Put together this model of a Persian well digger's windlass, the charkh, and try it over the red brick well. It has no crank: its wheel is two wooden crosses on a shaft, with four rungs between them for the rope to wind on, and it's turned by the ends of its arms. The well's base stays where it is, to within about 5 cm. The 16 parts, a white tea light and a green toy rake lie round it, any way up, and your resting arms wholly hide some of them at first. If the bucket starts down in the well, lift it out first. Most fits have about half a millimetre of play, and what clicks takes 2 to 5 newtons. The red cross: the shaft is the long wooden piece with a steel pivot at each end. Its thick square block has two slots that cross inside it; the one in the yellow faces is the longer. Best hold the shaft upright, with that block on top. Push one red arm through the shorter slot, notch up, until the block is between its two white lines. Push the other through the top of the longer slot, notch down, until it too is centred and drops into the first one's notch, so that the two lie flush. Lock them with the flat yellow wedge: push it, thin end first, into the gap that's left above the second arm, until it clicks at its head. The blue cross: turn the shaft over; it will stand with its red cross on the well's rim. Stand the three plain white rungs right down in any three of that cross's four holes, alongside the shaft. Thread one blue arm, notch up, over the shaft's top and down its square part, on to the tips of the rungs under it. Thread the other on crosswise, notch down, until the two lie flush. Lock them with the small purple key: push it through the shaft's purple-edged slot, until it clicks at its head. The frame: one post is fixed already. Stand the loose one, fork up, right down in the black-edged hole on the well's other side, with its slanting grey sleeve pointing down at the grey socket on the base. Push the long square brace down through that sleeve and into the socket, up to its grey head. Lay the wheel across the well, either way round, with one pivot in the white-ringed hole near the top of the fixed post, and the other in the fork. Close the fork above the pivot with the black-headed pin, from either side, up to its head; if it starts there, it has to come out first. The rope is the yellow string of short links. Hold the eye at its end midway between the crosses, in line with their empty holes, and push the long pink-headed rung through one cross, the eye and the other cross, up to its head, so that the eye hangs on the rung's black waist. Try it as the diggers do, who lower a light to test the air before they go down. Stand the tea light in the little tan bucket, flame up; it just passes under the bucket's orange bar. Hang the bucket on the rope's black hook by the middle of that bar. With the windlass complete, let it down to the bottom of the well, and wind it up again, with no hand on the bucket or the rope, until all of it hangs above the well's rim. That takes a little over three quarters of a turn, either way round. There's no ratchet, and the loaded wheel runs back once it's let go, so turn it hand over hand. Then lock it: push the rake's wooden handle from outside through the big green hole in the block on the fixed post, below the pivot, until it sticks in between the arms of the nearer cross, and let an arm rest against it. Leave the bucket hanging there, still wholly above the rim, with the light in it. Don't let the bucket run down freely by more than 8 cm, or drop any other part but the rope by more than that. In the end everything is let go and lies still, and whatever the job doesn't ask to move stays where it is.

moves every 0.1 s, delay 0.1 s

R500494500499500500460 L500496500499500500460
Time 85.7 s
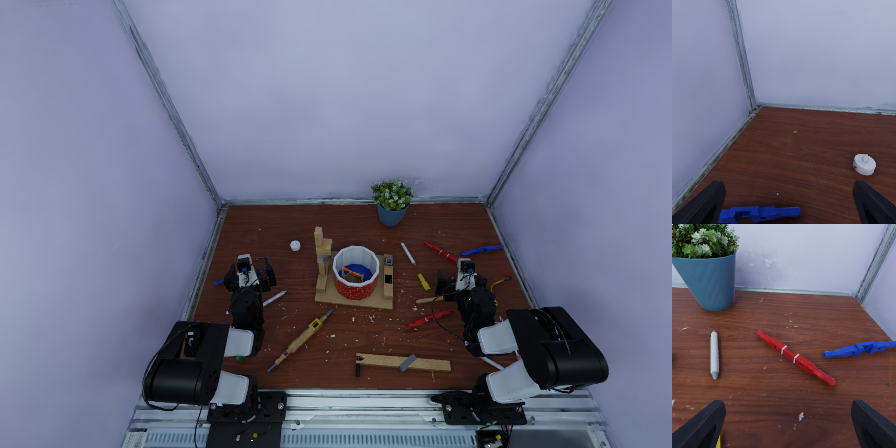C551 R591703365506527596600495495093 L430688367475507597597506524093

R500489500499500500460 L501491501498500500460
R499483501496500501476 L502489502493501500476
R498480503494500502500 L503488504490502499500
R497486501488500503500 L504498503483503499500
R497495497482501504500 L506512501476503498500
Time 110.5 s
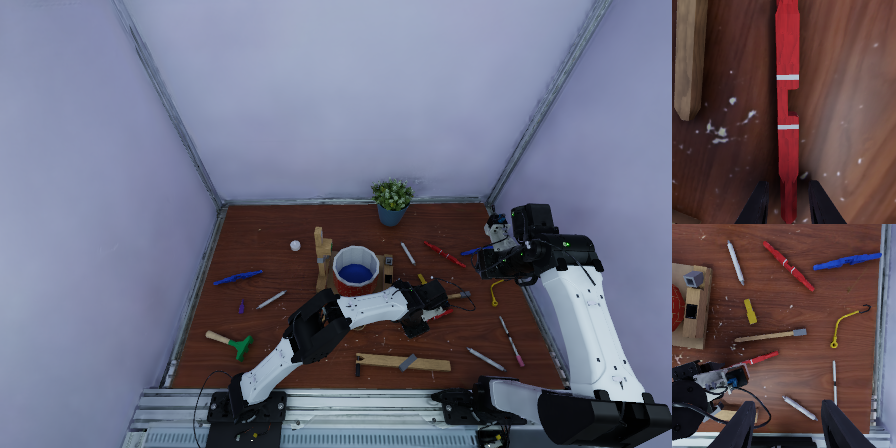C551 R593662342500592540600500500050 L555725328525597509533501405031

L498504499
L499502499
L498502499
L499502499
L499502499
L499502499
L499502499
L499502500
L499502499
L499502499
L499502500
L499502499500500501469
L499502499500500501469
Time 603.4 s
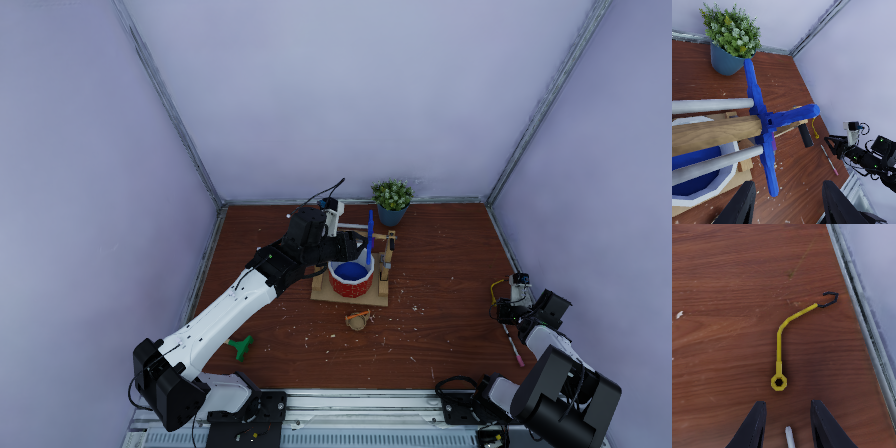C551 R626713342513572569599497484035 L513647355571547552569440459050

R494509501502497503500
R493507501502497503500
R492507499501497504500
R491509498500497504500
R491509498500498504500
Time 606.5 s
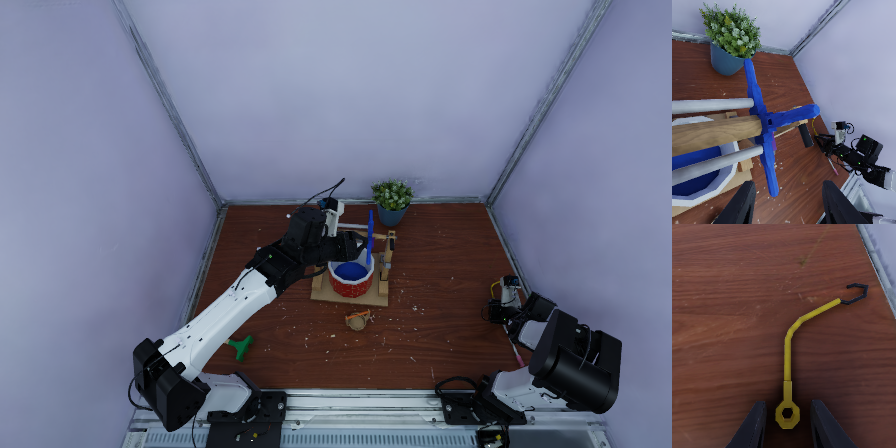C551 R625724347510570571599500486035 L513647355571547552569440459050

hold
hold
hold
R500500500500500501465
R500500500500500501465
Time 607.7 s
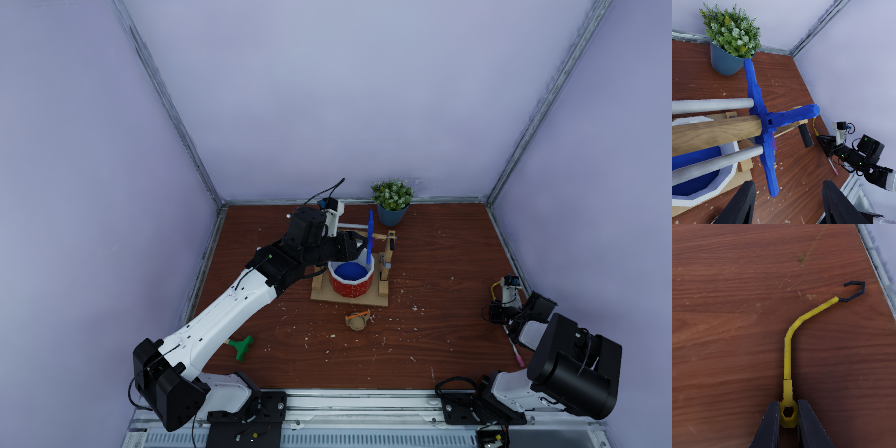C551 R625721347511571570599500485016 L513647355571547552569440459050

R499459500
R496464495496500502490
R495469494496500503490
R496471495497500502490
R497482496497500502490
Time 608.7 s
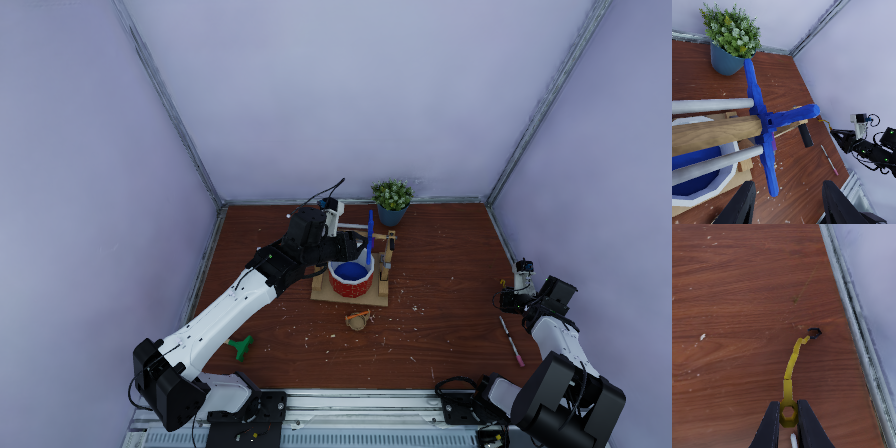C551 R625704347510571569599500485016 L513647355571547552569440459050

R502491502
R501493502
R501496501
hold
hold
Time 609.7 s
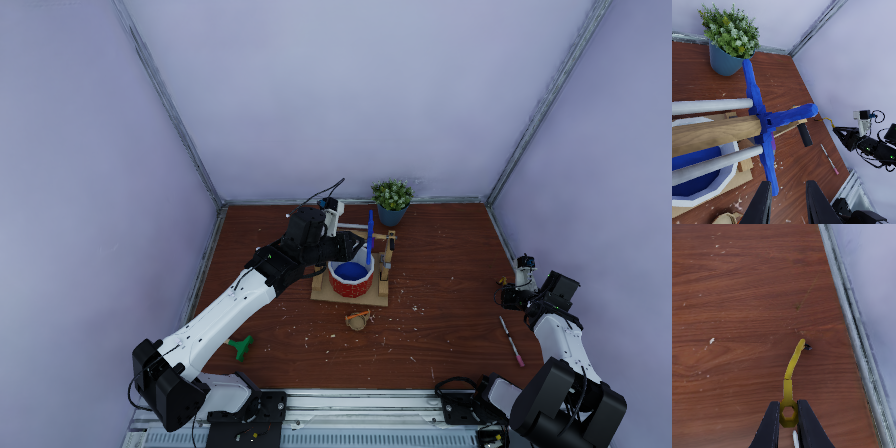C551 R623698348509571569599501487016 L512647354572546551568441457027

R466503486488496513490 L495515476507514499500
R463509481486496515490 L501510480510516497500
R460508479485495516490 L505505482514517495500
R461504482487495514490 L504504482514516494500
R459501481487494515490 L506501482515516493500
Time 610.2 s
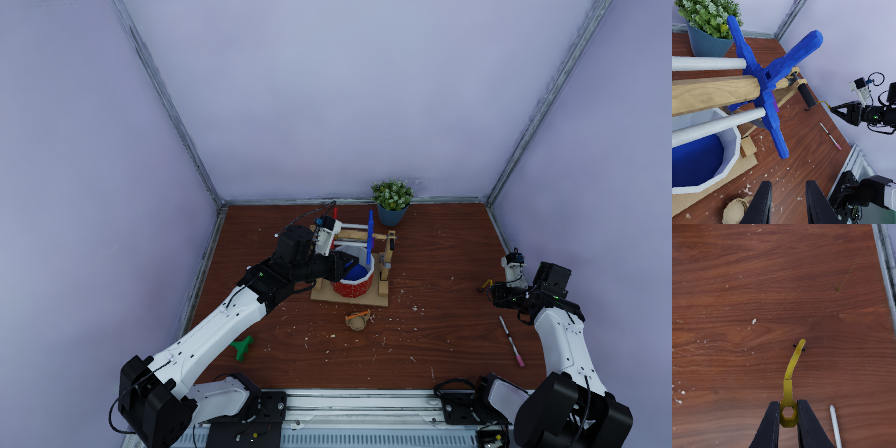C551 R611696344494580560599512493016 L510656346580543542561444443027

R457501478485494515490 L508497483516517492500
R460501479486495515490 L507495485516515493500
R458500477485494515490 L507495485516515492500
R456499475484494515490 L507494484517516492500
R458498476485494514490 L506494485516515492500
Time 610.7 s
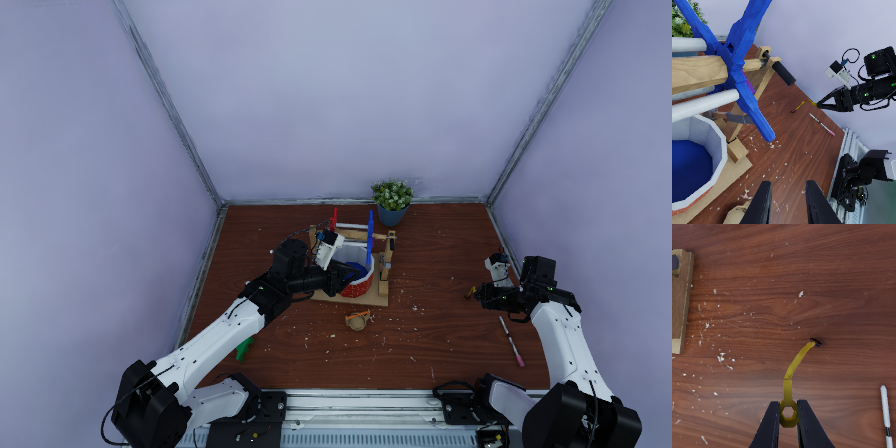C551 R596694339478586547597525499016 L511660340588533533547449427027

R458496476485494515490 L507493485516515492500
R458496474483495515490 L507492484517515492500
R459495475484495515490 L506493485516515492500
R457493475483494515490 L505494485516515492500
R457492475483494515490 L505495485516515492500
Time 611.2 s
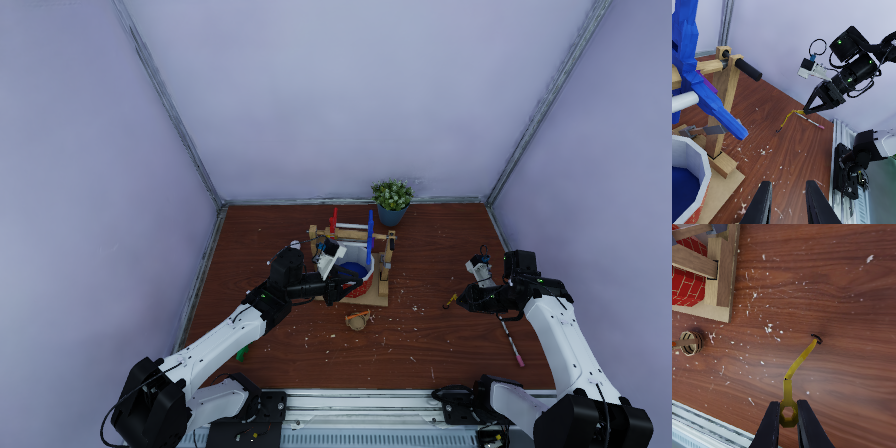C551 R581691333462587531592538505016 L513661335595522523530459414027

R458490477483494515490 L506498485515514493500
R458489478483495515490 L506501485514514494500
R457487478483495515490 L505501486515514494500
R457487479483494515490 L504502486514514494500
R456485479483495515490 L503503485515514494500
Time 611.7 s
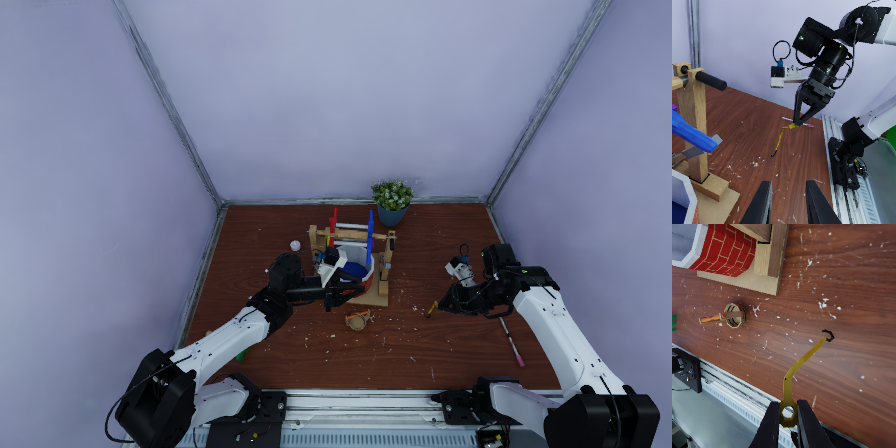C551 R565686327447584514585552508016 L514662331599512511514472405027

R456485479483495515490 L503503484515515494500
R457484480483495515490 L503503484515515494500
R458483480482495515490 L502505484515515495500
R458482480482496514490 L501507483515515495500
R460483479482496513490 L501508483514514495500
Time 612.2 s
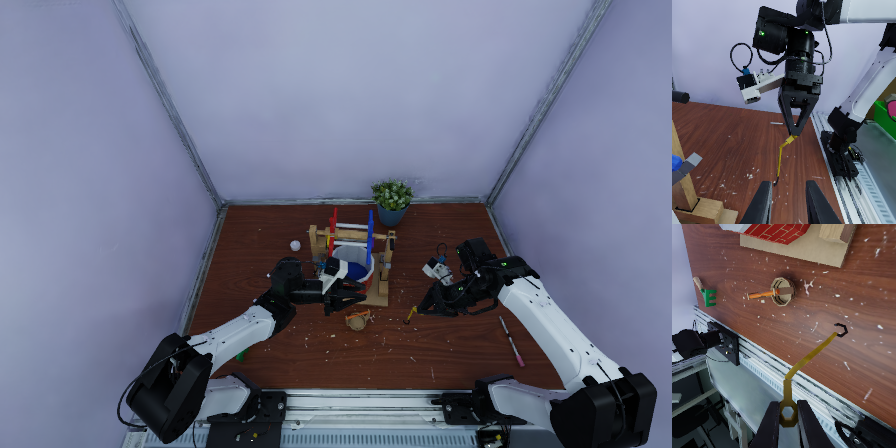C551 R549680321435576496575565507016 L516664327600505497497487401027

R462482478481496513490 L501511482514515495500
R465483481481497512490 L501511482514515495500
R469485483482497511490 L502511483513514495500
R479489488486499508490 L501507486510511496500
R484491490489499507490 L503509485510511496500
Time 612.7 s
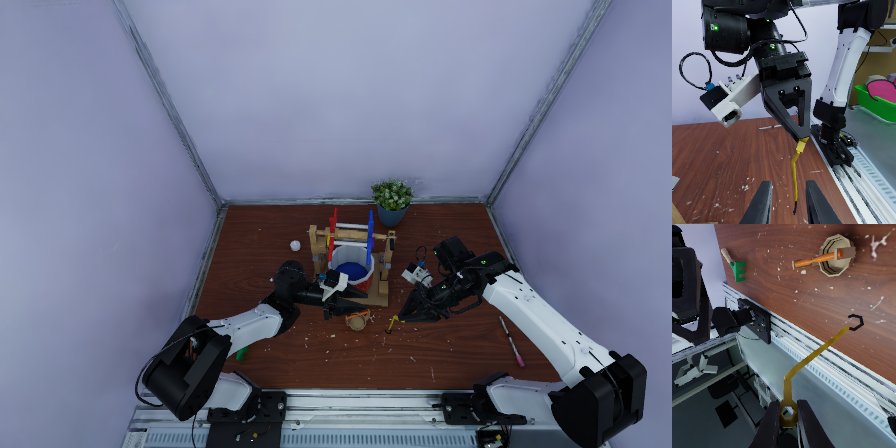C551 R535674314427565480566575500016 L516667322598501482482502402027

R486493491491499505490 L504510484511511496500
R486494491492497505490 L505513484510511497500
R489496494493498504490 L504511485507509498500
R493498497494499503490 L504508487505507499500
R495499498495499502490 L505507489503505499500
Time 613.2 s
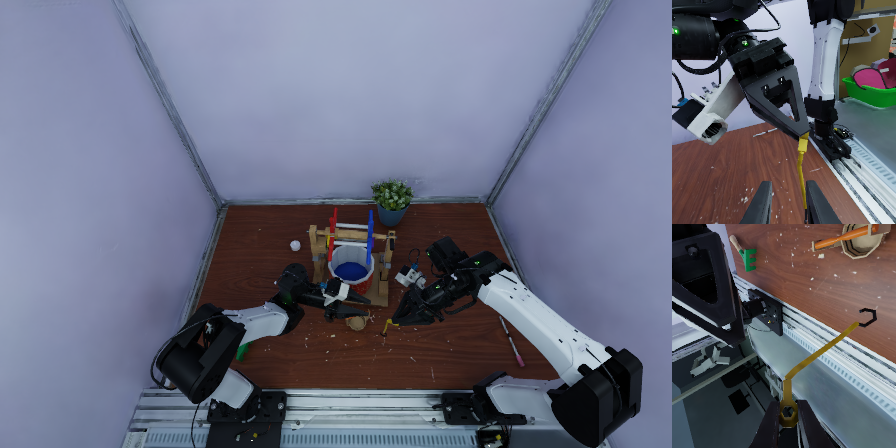C551 R531672312425561474564577495016 L518670319596499473473515405027

R496499498496499502490 L507509489501505500500
R496499498496499502490 L508510490500505501500
R497500497496499502490 L508510491499504501500
R498500497497499502490 L507508492499503501500
R499500498 L505507495
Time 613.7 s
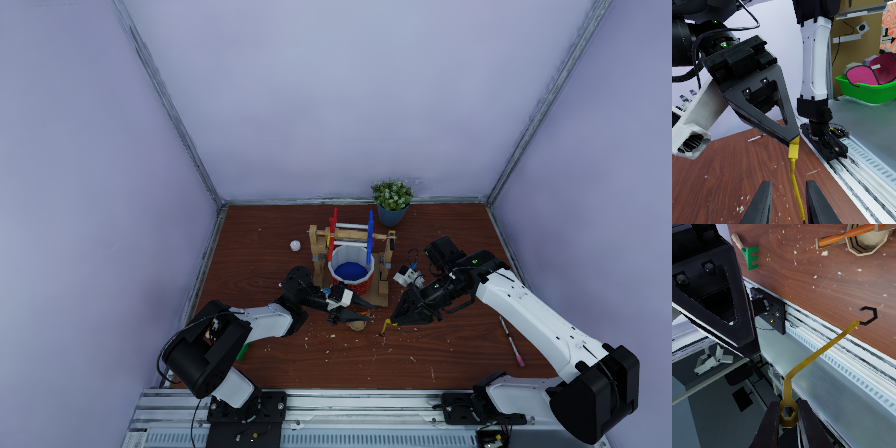C551 R530671312424559473563578494016 L520671316595498468469519407027

R500501498 L503506496
R500502499 L502506497
R501502499 L502506497
R501502499 L502506498
R501502499 L502506498
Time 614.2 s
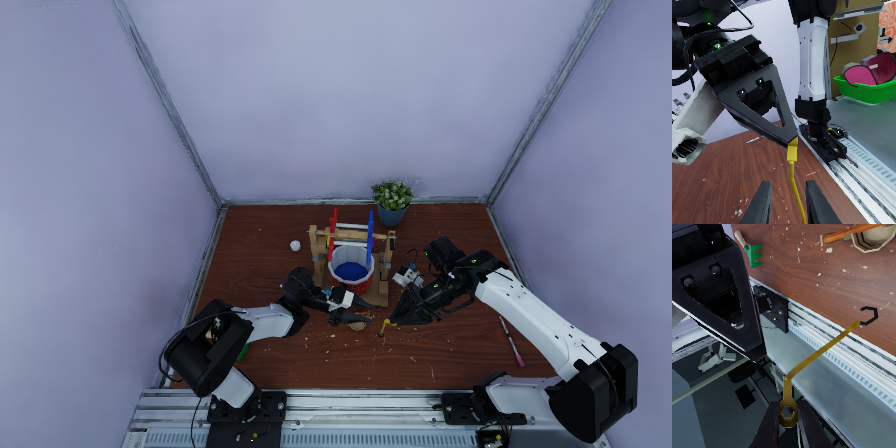C551 R530671311423558472562579493016 L520671315595498467468519407027

R501502499 L501505498
R501502499 L501504498
R501502499 L500503499
R501502499 L500503499
L500502500
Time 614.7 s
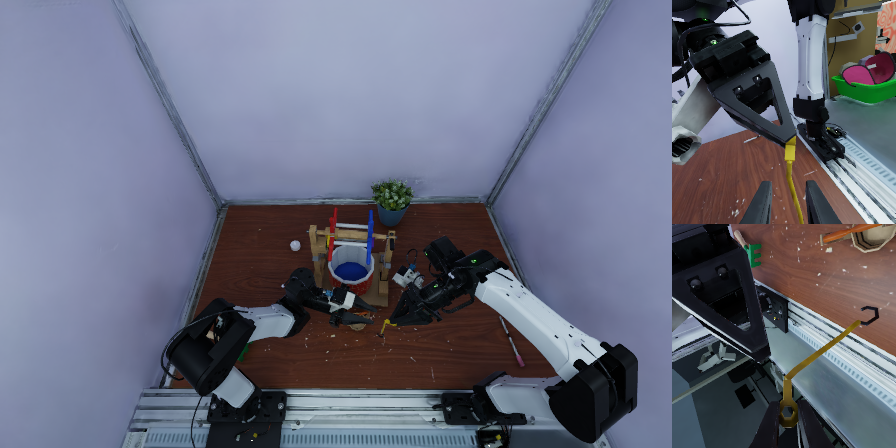C551 R530671311423558472562578493016 L521672315594499467467518407027

hold
hold
hold
L504500499501501499500
L509499497
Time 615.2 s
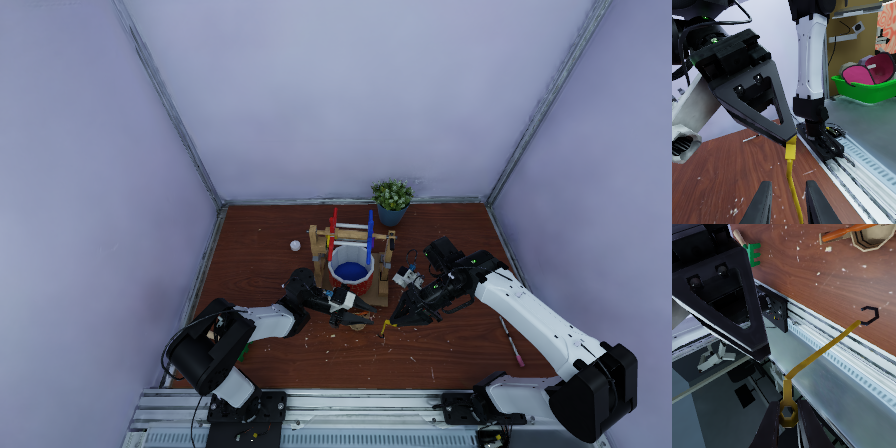C551 R530671311424558471562578493016 L521673315594499467467517407027

L512498496502501497500
L512494498503501496500
L511492501504500496500
L510490501504500496500
L510489501504500496500
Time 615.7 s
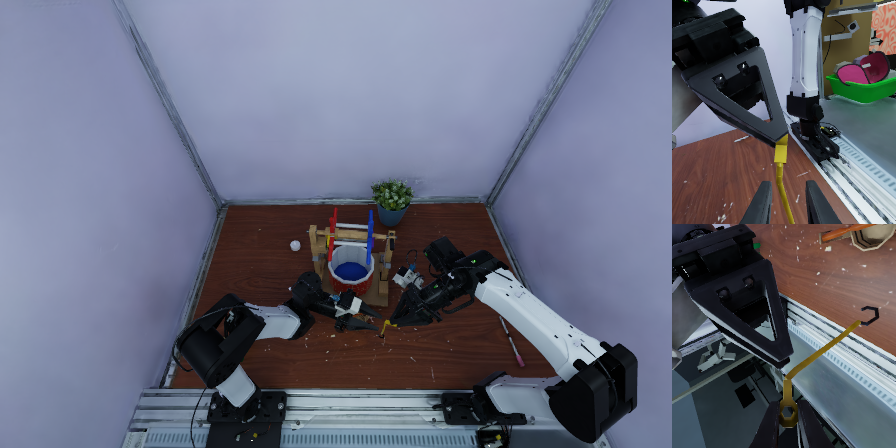C551 R530671311424558471562578493016 L524675312593499463464516408027

L511490501504500496500
L509491502503500496500
L506490503504499496500
L504489504503499496500
L503488505503499496500
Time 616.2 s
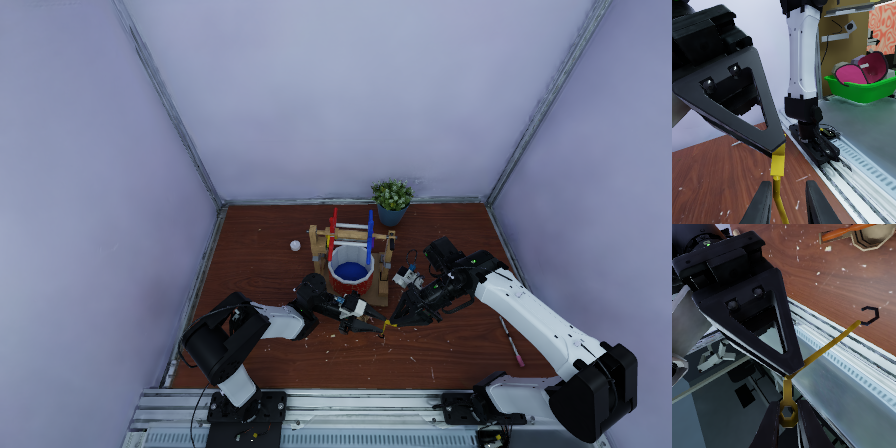C551 R530671311424558471562578493016 L527676311593499462463517409027

L503489504503499496500
L503489504503499497500
L503491503502499498500
L502494502
L500497501
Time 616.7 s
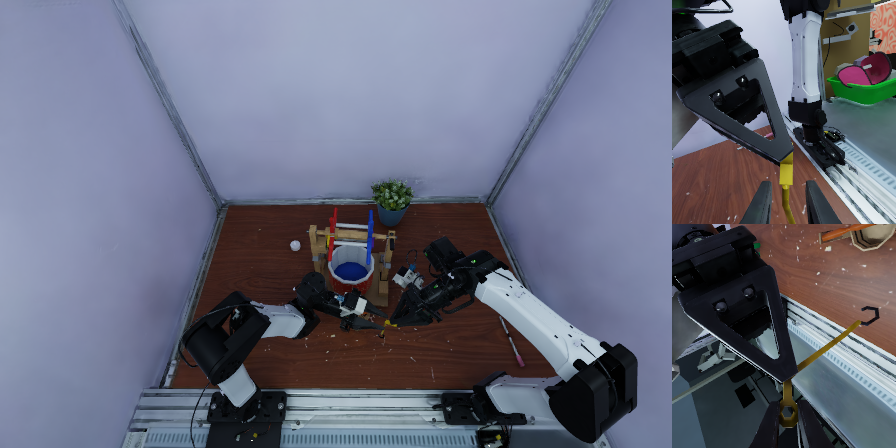C551 R530671311424558471562578493016 L527674312593497463464520409027

L500498500
L500498500
L499498500
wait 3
L502499499501501500500
L505499498
L506499497502501500500
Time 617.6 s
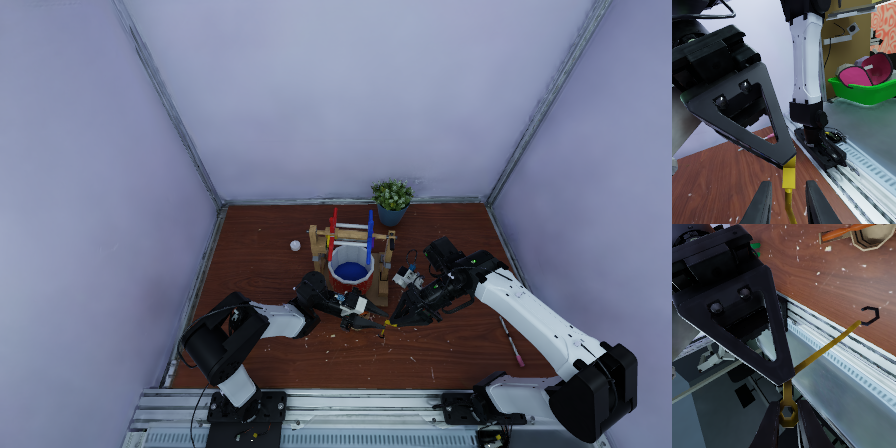C551 R530671311424558471562578493016 L528673312593497463464520409027

L505501497502501500474
L502502499501500500474
L501501500501500500491
L501501500501500500494
L501501500501500500494
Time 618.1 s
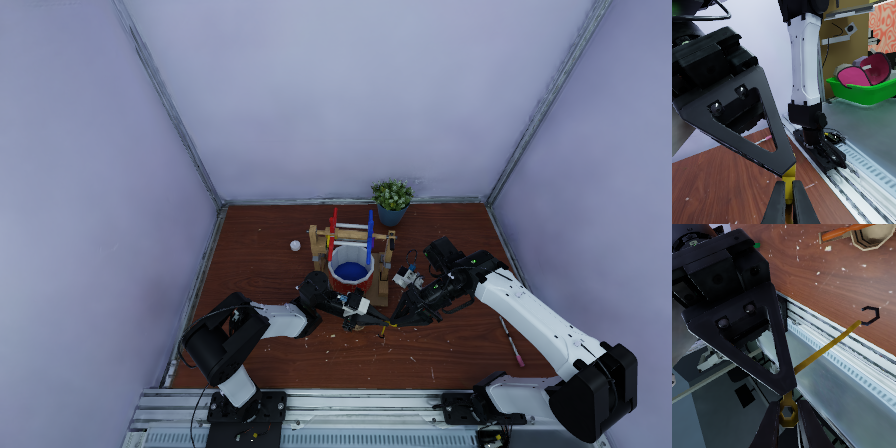C551 R530671311424558471562578493016 L529673311592498462463520409008

L501501500501500500494
hold
hold
hold
hold
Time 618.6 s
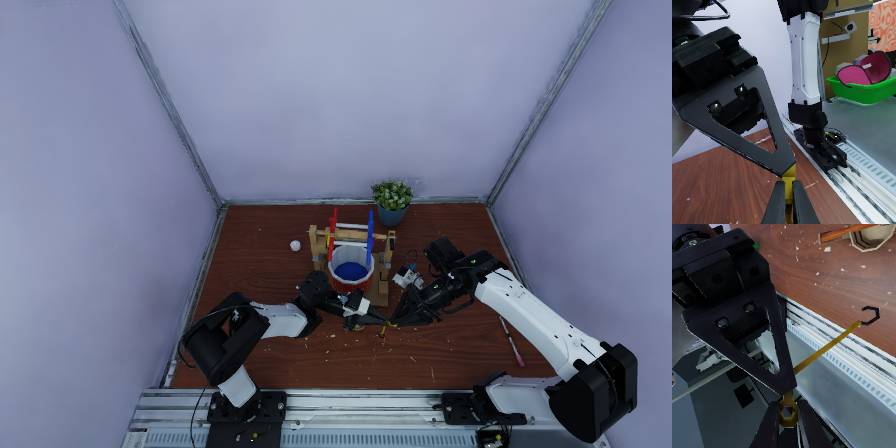C551 R530671311424558471562578494016 L529673311592498462463521410008

L500501500500500500520
L500501500500500500520
L500501500500500500515
hold
hold
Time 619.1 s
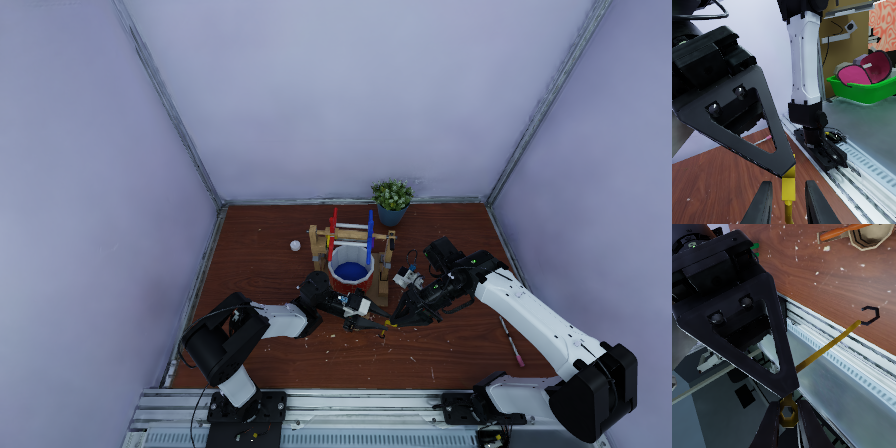C551 R530671311424558471562578493016 L529673311592498462463522410026

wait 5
L501501500499501499500
L503501499498501499500
L503502500497501499474
L502501499498501500474
L501500499498501500491
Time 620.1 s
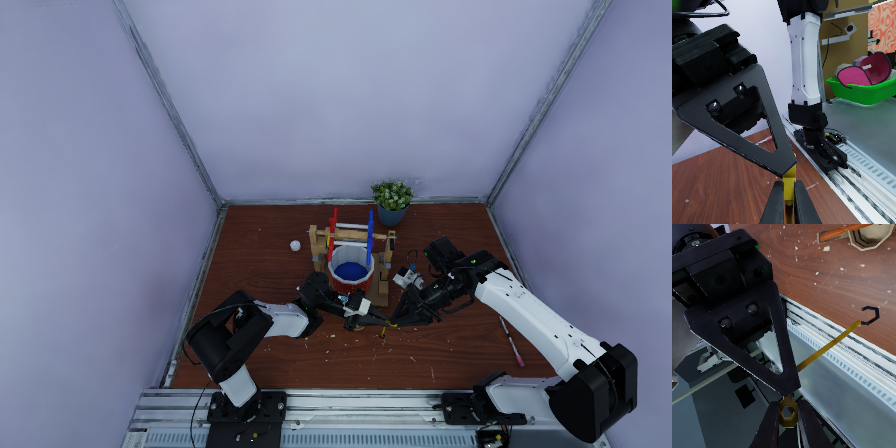C551 R530671311424558471562578493016 L530673311592497461463521410008

L501499499499500500494
L501499499499500500494
L501499500499500500494
L501500500
hold
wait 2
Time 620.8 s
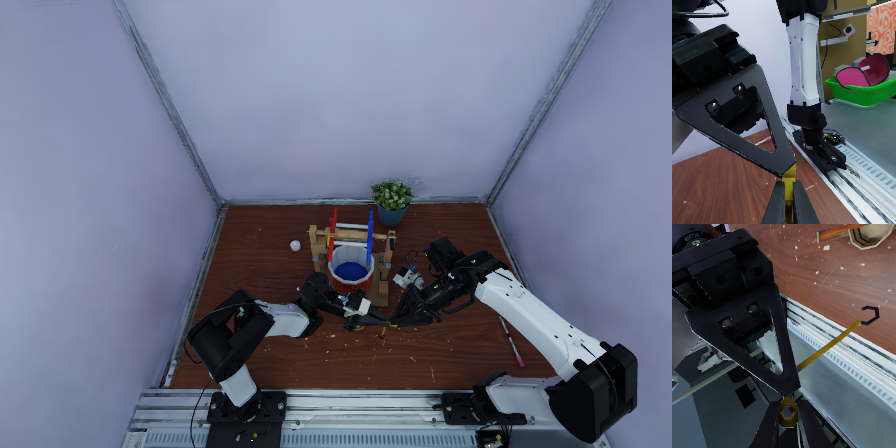C551 R530671311424558471562578493016 L530673311592497461462521410008

L501500500499500500520
L501500500499499500520
L501500500500500500515
hold
L499501501
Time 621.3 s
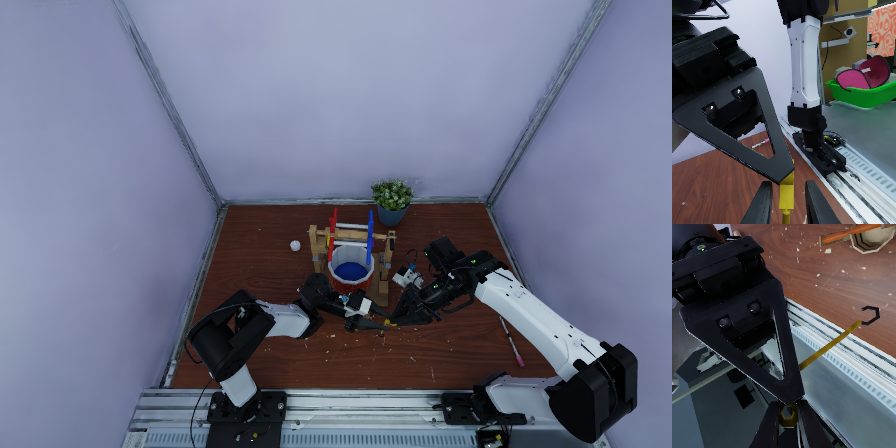C551 R530671311423558472562579494016 L530673311592496461463520409026

L499502501
L499502501
L499502500
L499502499
L500502499
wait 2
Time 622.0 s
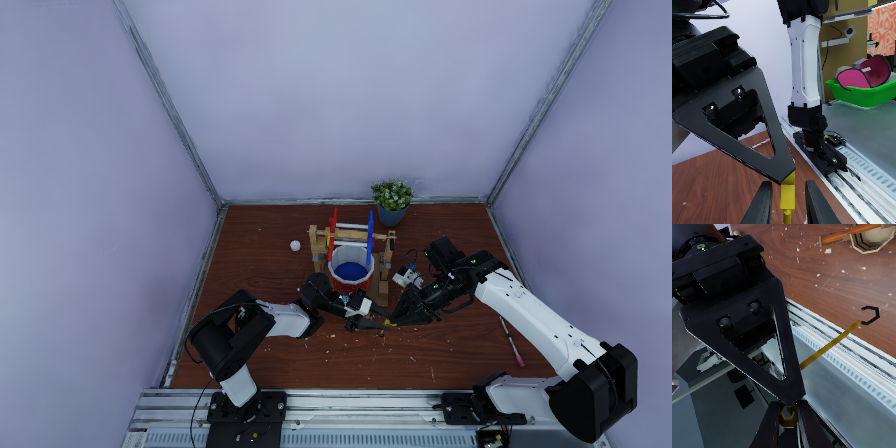C551 R530671311424558472562578494016 L530673311592496461463520409026

hold
hold
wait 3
L499500501
L498500501501501500500
L498500500501501500474
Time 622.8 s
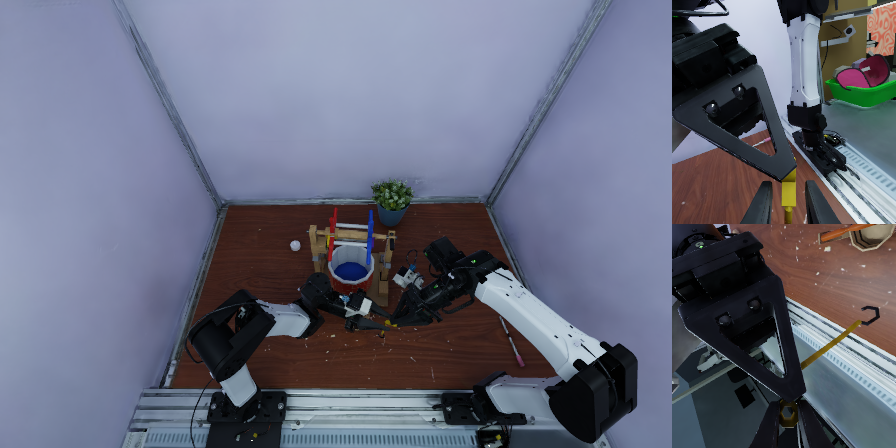C551 R530671311424558471562578493016 L530673311592496461462520410026

L499500501501501500474
L499500502500500500491
L499500501500500500493
L499500501500500500493
L499500501500500500493
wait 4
L499500501500500500519
L499500500500500500519
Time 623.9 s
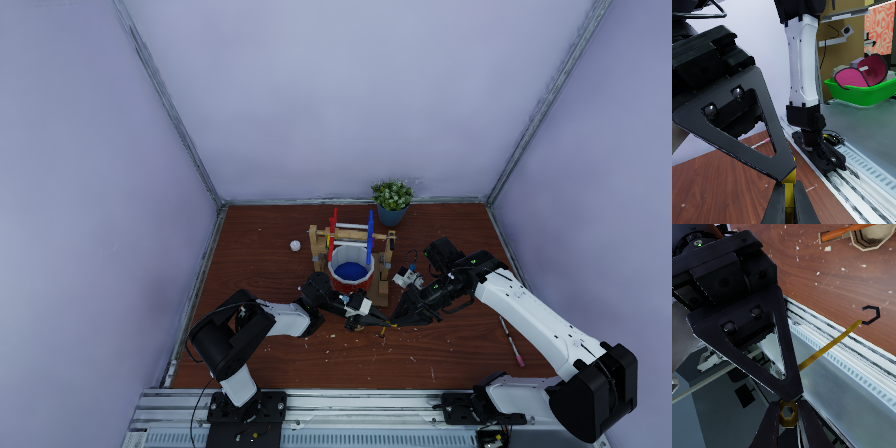C551 R530671311424558471562578493016 L530673311591496460461521410009

L499500500500500500515
hold
L501500498
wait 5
L500500499498500500500
L501500498497499499500
L501500498497499499475
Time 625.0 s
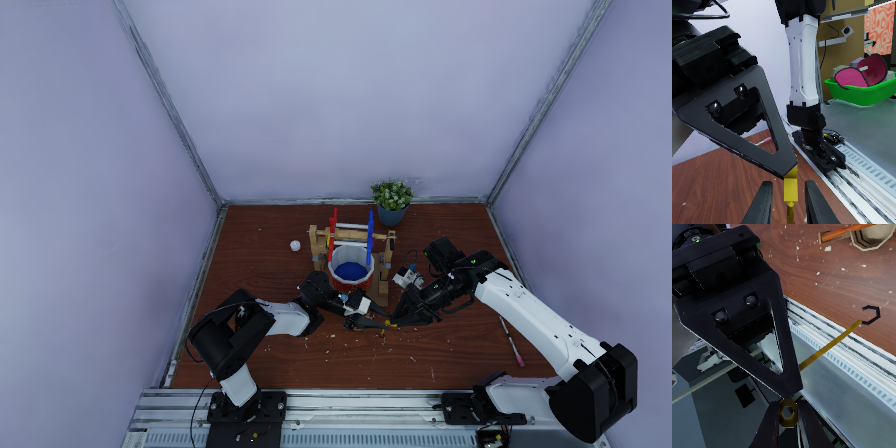C551 R530671311424558471562578493016 L530673311591496460461521410025

L500501499497499500475
L500500500498499500491
L500500500498499500494
L500500500499499500494
L500500501499499500494
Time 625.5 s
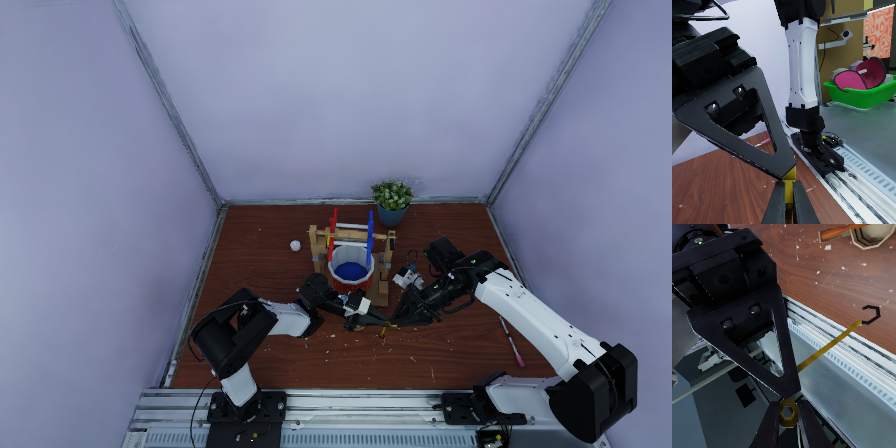C551 R530671311424558471562578493016 L530673311591495459461520410007

hold
hold
hold
hold
L500501501499499500520
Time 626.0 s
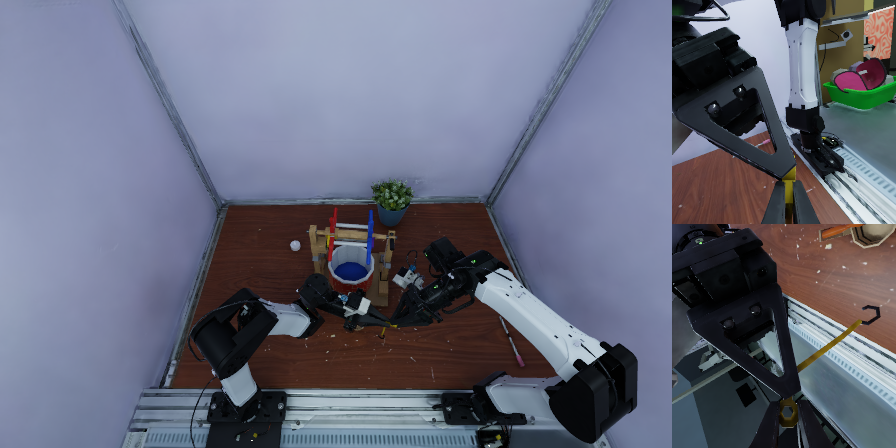C551 R530671311424557471562578493016 L530673311591495460461519410008

L500501501499499500520
L500500501500500500515
hold
hold
hold
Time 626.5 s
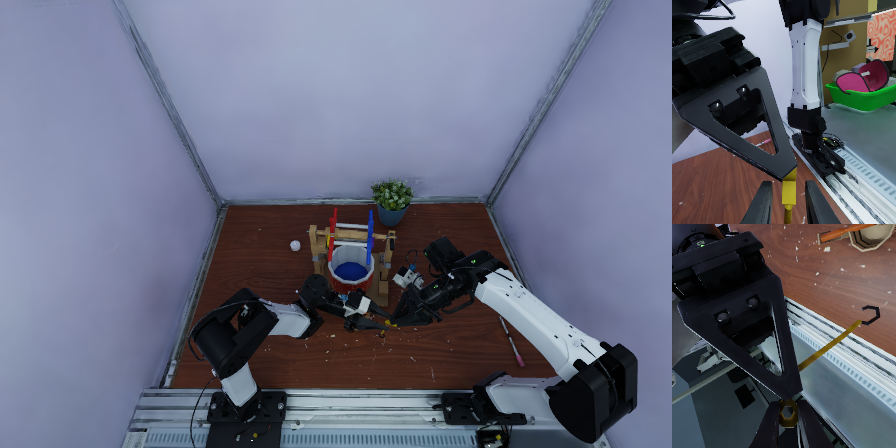C551 R530671311424558471562578493016 L530673311592494461463518409026

hold
hold
hold
hold
hold
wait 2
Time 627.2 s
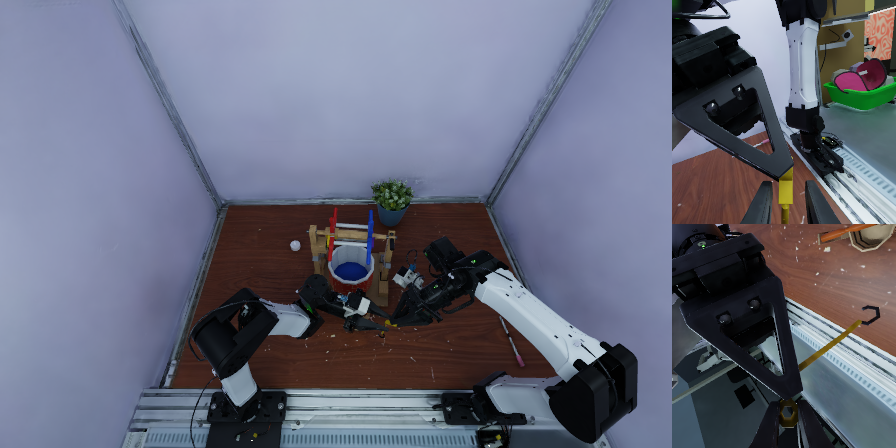C551 R530671311424558471562578493016 L530673311591495460461519410026

L500500502
L499501503500501499500
L499501502500501499474
L499499501501500499474
L498496501501500498491
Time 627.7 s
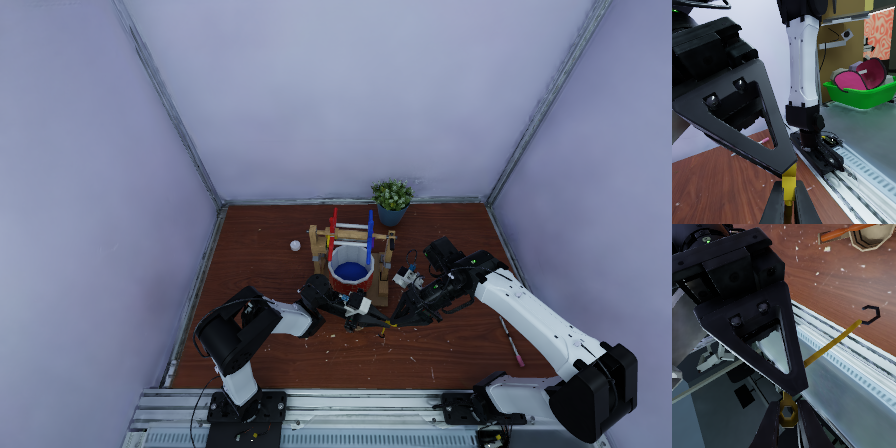C551 R530671311424558471562578493016 L530674311591495459461518410008

L498495501501500499494
L498495501501500499494
L498496501501500499494
L498496501
L498496500
L498496500
L498496500
L498496500
L498497500
L499497500
L499497500
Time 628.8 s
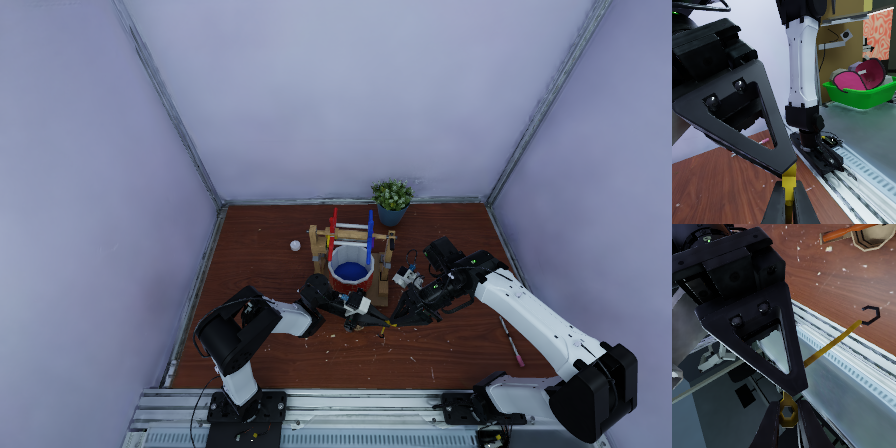C551 R530671311423557471561579493016 L530674311591495459461518410008

L499498500
L499498500
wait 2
R501502500
R501502500501500499514
R501502500501500499512
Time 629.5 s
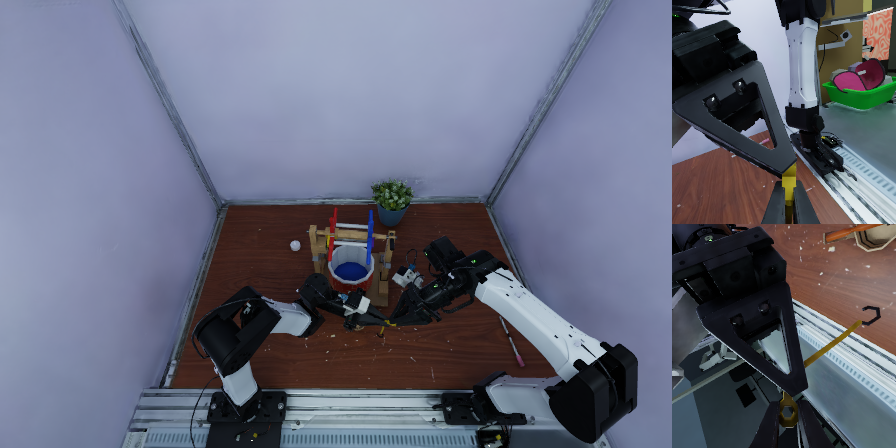C551 R530671311423557471561579493016 L530673311591495459461519410008

R501502500500501498510
L502503499
R501502500 L502503498
R501502500 L502503499
L502503499
L502503499
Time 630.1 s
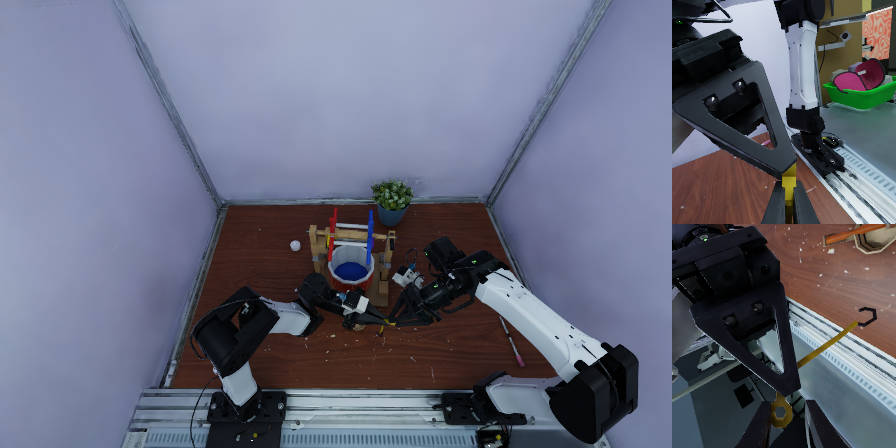C551 R530671311423557472561579494027 L529672312591494459461520410008

L502503499
L501503500
L501503500
L501503500
L501503500
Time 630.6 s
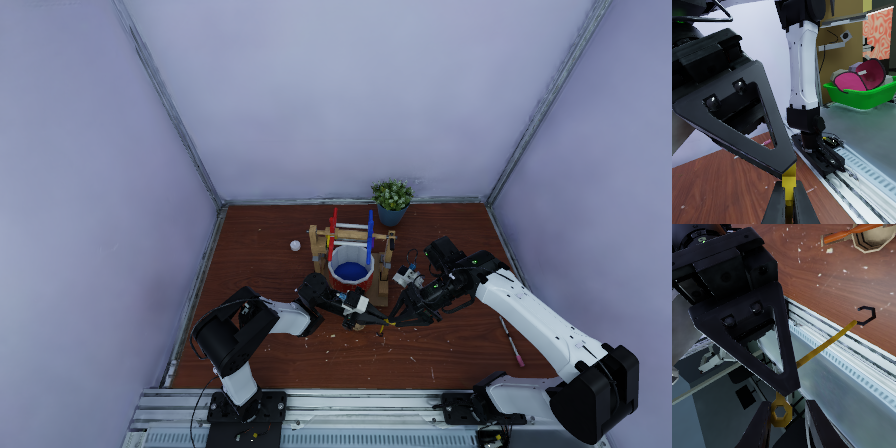C551 R530671311423558472561579493027 L529672312591494459461520410008

L501503500
L501503500
L501502500
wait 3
R506494503
R513488507501500500500
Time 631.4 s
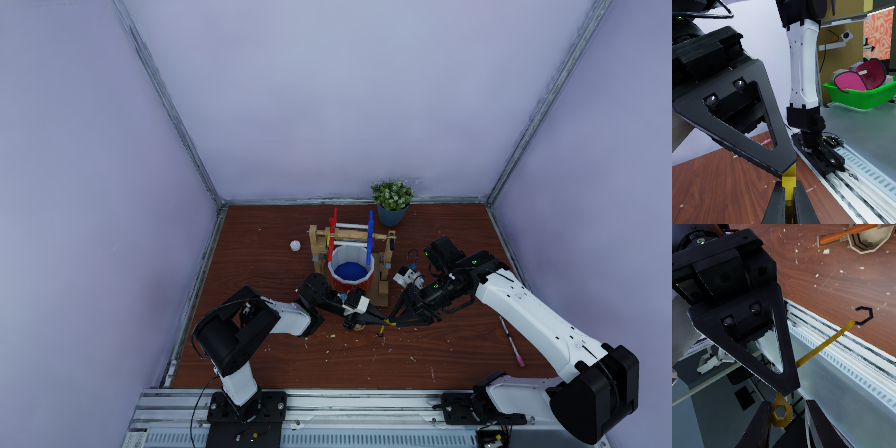C551 R530671311424559472562578493027 L529673312591494459461520410007

R518484511502500501500
R522481514504500501500
R527487517509501501500 L500490503499498501494
R531492520514502501500 L502479506497496501494
R524495516513501501500 L502477506498496501494
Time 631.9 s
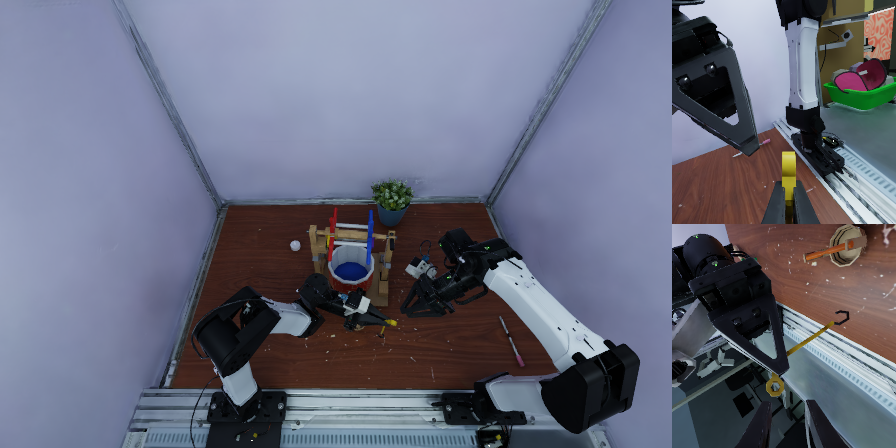C551 R539668317424561478564576493027 L530673311591495460461518410007

R526499514515502500500 L505468511497492501494
R529503512516503498500 L507466515494489503494
R534506512517505497500 L508465517492486504494
R537511509516506495500 L508467519492484504494
R537514507516506494500 L508471518491483506494
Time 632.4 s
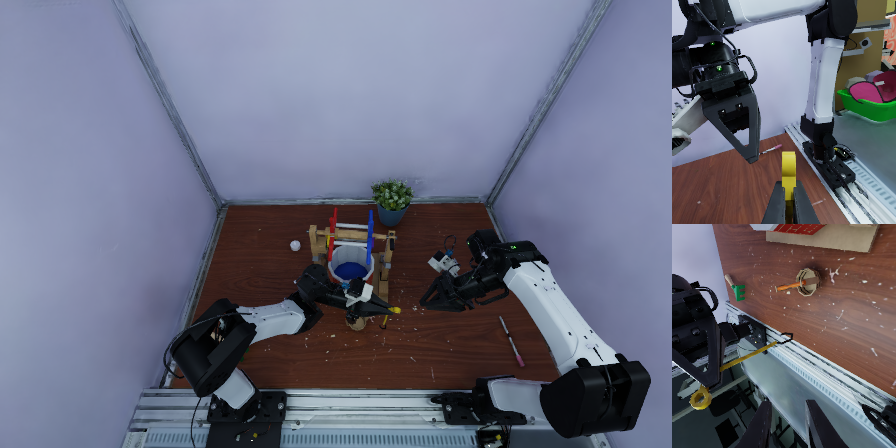C551 R552671322426567493568574498027 L531661315595494469471515406007

R538516507516506493500 L508475518490482507494
R538517506516506492500 L505476517491482507494
R538518505515506491500 L503478516492482507494
R538519503514506490500 L502481515493482507494
R527512504512503493500 L501486511494486506494
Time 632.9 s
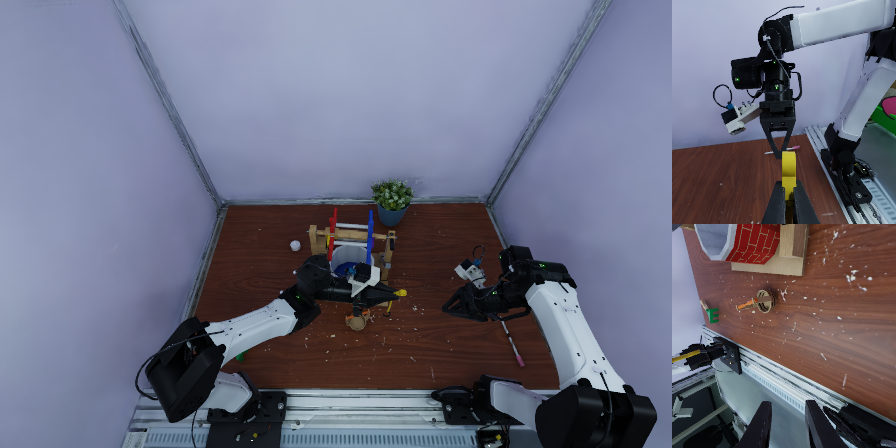C551 R568680321435575511575566496027 L533652320599499489489505401007

R526512502512502492500 L499487510496486505494
R529514501512503492500 L497487510496485506494
R535519497513505490500 L496482510497484506494
R528513499512503492500 L496481508499487504494
R527513498512501491500 L494482508500487504494
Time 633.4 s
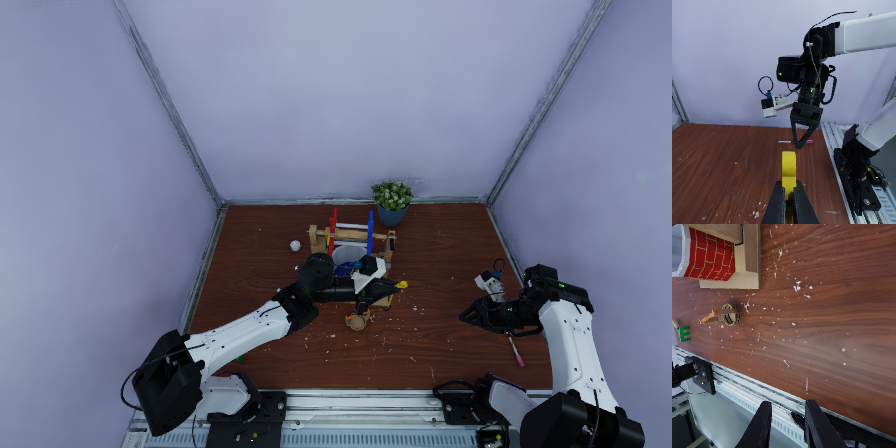C551 R581688319446581523582557493027 L534650324600507506506498400007

R530515497512501489500 L493487508499486505494
R535520493513502488500 L492486507499485506494
R527514496511500490500 L493484505500488504494
R527513495512498489500 L491484506500487505494
R529515493513498487500 L489487507500486505494
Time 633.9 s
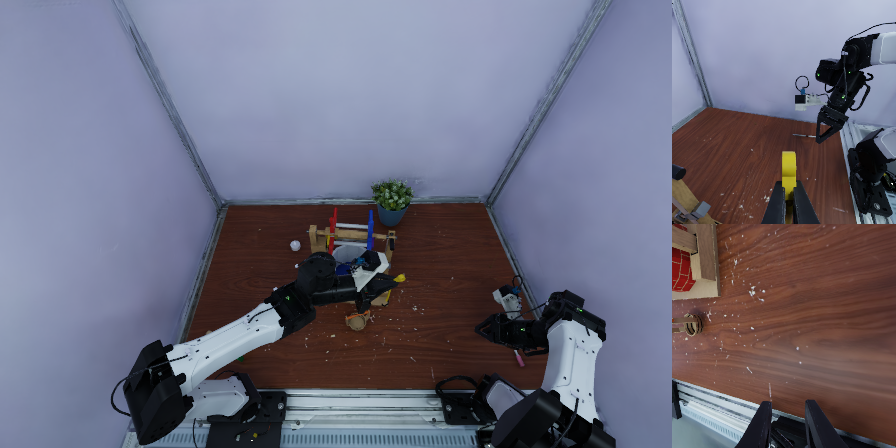C551 R592696314457584534587548491027 L532648326597516520521497402007

R534519488513500486500 L488487507500485506494
R525513493511497488500 L489487506501488504494
R526511492513495486500 L487487507500486505494
R529512490514494484500 L485488508500484506494
R529512489514496485500 L485487507500485506494
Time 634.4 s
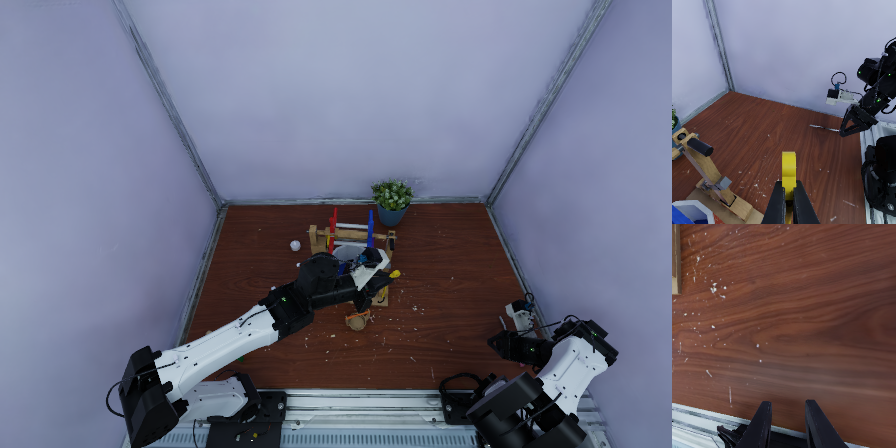C551 R602703308470585543592537490027 L530648329591525534536498407007

R531511489516493482500 L481488509499482506494
R534510489518491479500 L478490511498478507494
R527505494516492482500 L481491508499482505494
R528503496517490480500 L479492511499480505494
R531502497519490477500 L476494514498478505494
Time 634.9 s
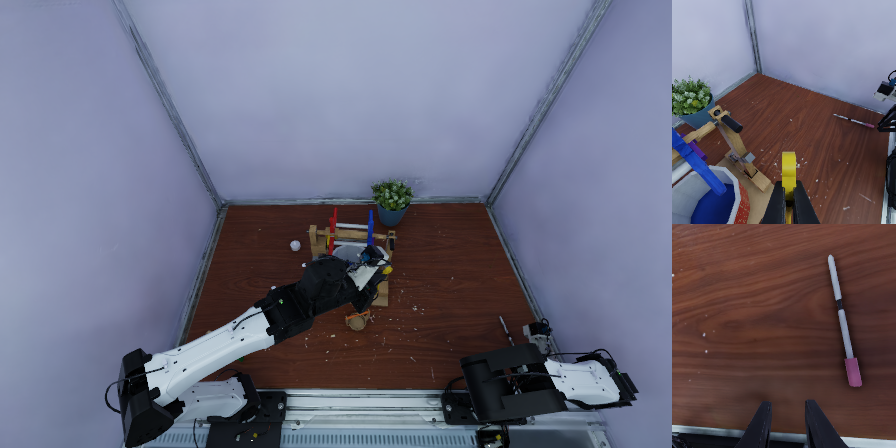C551 R613710300485583553597522493027 L525649331579535550553501415007

R536505495519492475500 L474493515498474505494
R537507497518491473500 L474494516498472505494
R531509503515490475500 L474498518497470504494
R526509508512490477500 L473503520497469504494
R519504509509493483500 L473506521498468502494
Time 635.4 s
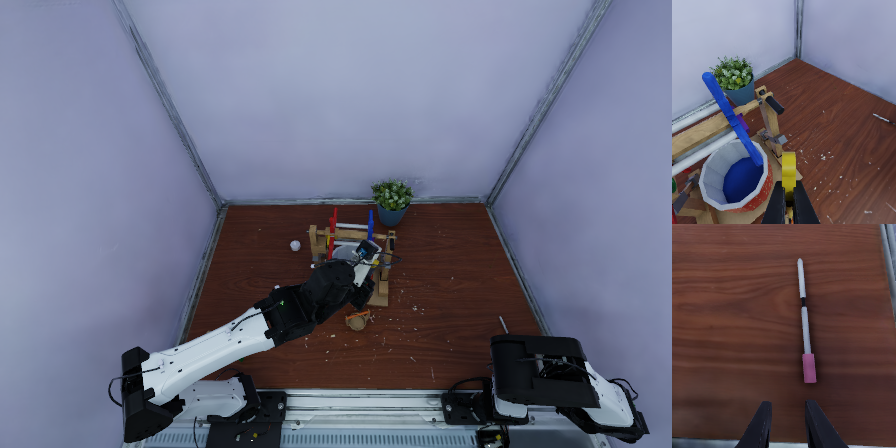C551 R623715296497577564600502502027 L519649336559543569574505433008

R515498508508496488500 L473505520499468500494
R512494507507499492500 L474501520500469497494
R508493507507500495500 L475497518501470495494
R506493506506500497500 L479493514502476494494
R504493506506500498500 L482494511503479494494
